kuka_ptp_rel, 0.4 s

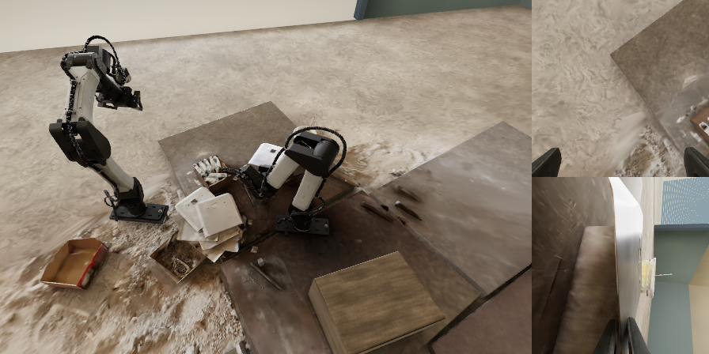R joints 67 81 15 14 67 -38, 227 -179 76, 94 -14 -30, 30 -7 95, 10. L joints 14 77 98 -85 5 11, 268 370 310, 45 2 -89, 3 -100 0, 94. Camera -529 -233 887, 65 6 -75, 10 -99 0

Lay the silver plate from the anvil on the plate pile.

R: PTP_REL {A1 -0.22, A2 -5.59, A3 2.05, A4 -7.20, A5 -0.01, A6 0.05}
R: GRIP(0.0)
